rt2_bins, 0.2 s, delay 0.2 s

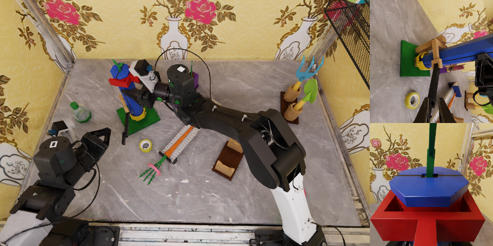R 422 185 226, 26 96 -4, 96 -26 5, 48. L 283 248 169, 88 -21 -43, 24 -58 78, 12. Camera 10 -9 726, 49 3 -87, 2 -100 -2

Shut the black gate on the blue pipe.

0 129 129 127 128 128 128 240 132 120 117 129 133 132 255
